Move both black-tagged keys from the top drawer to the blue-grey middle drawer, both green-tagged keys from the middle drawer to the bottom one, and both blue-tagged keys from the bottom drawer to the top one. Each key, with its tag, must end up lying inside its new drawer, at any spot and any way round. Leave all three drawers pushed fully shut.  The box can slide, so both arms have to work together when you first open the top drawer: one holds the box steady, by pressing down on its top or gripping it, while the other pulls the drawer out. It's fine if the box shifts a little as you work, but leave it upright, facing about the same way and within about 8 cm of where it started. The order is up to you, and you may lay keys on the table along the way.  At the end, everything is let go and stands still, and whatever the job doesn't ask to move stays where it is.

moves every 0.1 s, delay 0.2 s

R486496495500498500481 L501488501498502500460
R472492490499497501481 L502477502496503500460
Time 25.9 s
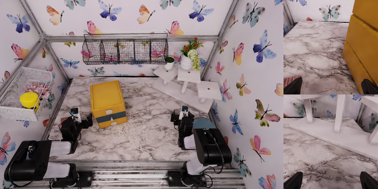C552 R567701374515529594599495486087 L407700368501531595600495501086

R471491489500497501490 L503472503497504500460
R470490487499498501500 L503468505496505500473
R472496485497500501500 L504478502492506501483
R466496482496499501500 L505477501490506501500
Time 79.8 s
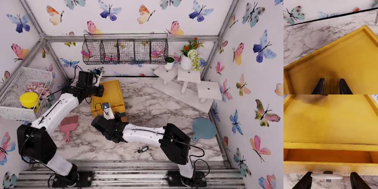C552 R456680357478550584596497528057 L438667393518569570597500475021

R491485512505501504500 L490558471477500506500
R491485509505501504500 L490558471477500505500
R492485507505501504500 L490558471477500506500
R492485507504501504500 L490558471477500506500
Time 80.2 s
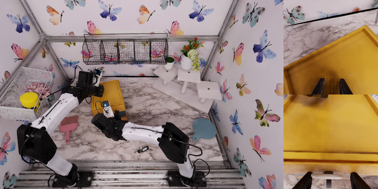C552 R455680359478549584596497527057 L438667393518569570597500475021

R493486507504501504500 L490558471477500506500
R493486507504501504500 L490558471477500505500
R494487507504501504500 L490558471477500505500
R494486507505501504500 L490558471477500506500
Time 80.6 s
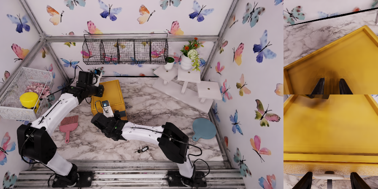C552 R454680359477549584596497528057 L438667393518569570597500475021

R494486507505501504500 L490558471477500506500
R494486507505501504500 L490558471477500506500
R494487506504501504500 L490558471477500506500
R494487506504501504500 L490558471477500505500
R495487506504502503500 L490558471477500505500
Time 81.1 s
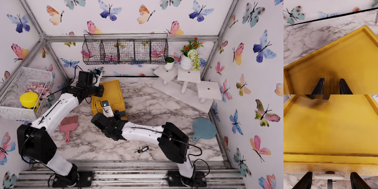C552 R454680359477549584596498528057 L438667393518569570597500475021

R495487506504502503500 L490558471477500506500
R495487506504502503500 L490558471477500506500
R495487506504502503500 L490558471477500505500
R495487506504502503500 L490558471477500505500
R495488506504502503500 L490558471477500506500
R496489505504502503500 L490558471477500506500
R497490505504501503500 L490558471477500506500
R497490505504501503500 L490558471477500506500
R497490505504501503500 L490558470477500506500
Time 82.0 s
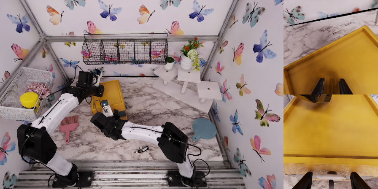C552 R454679360476549584596498528057 L438667394518569570597500475021

R497490505504501503500 L490558470477500506500
R497490505504501503500 L490558470477500506500
R497490505504501503500 L489558470477500506500
R501497492504501503495 L490558470477500506500
R504505480505501503495 L490558470477500506500
R506507477505502503495 L490558470477500506500
R506515478505501504495 L489558470477500506500
R504515484506501507495 L489558470477500506500
R505521489506502507495 L490558470477500506500
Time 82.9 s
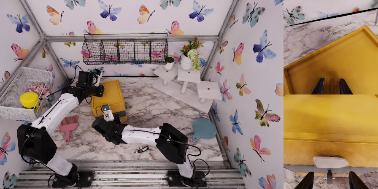C552 R455686356478548585596495528051 L438667394518569570597500475021

R503512492506502507495 L490558470477500506500
R498512495506502507500 L490558470477500506500
R497517497505501505500 L490558470477500506500
R499525498504501503500 L490558470477500506500
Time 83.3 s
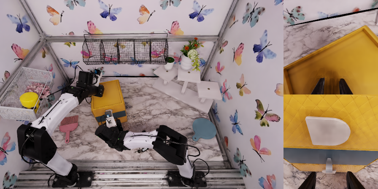C552 R456692354477544587596497527045 L438667394518569570597500475021

R501525498503501501500 L490558470477500506500
R501515498503501501500 L490558470477500506500
R500505502 L489558470477500506500
R500501504 L489558470477500506500
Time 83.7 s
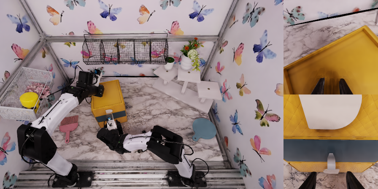C552 R456699354476541588596499527044 L438667394518569570597500475021

R500501506 L489558470477500506500
R500503506 L490558470477500506500
R499502508 L490558470477500506500
R498499509 L490558470477500506500
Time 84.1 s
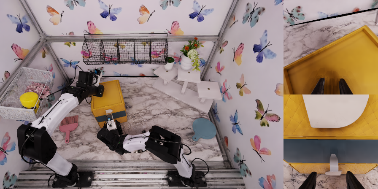C552 R455700355475539588596500527044 L438667394518569570597500475021

R497498510 L489558470477500506500
R497499506 L490558470477500506500
R497500503 L489558470477500506500
R497501500 L489558470477500506500
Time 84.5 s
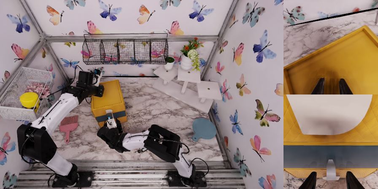C552 R455700358477539589597499526044 L438667394518569570597500475021

R497501499 L490558470477500506500
R497500499 L490558470477500506500
R497501499 L490558470477500506500
R497501499 L489558470477500506500
R497501499 L489558470477500506500
R497501499 L490558470477500506500
R497501499 L490558470477500506500
R497500499 L490558470477500506500
R498500499 L489558470477500506500
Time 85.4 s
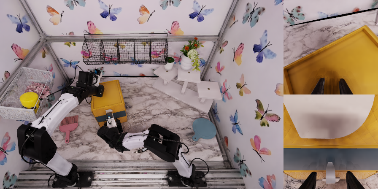C552 R455700358477539589597499526044 L438667394518569570597500475021

L490558470477500506500
L490558470477500506500
R499500500500499500495 L490558470477500506500
R499500500500499500495 L490558470477500506500
R500500500500500500490 L489558470477500506500
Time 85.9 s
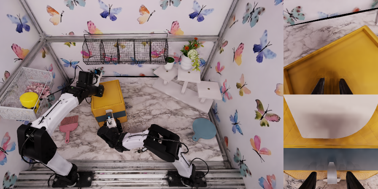C552 R454700358476539589596500526043 L438667394518569570597500475021

R500500499500500500490 L490558470477500506500
R500500499500500500490 L490558470477500506500
R501500500500500500490 L489558470477500506500
R501500500500500500490 L490558470477500506500
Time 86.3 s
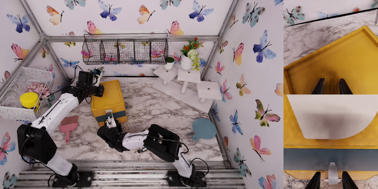C552 R454700358475539589596500527030 L438667394518569570597500475021

R501500500500500500490 L490558470477500506500
R501501499500500499490 L489558470477500506500
R501501500500500499491 L489558471477500506500
R500501499500500500493 L490558470477500506500
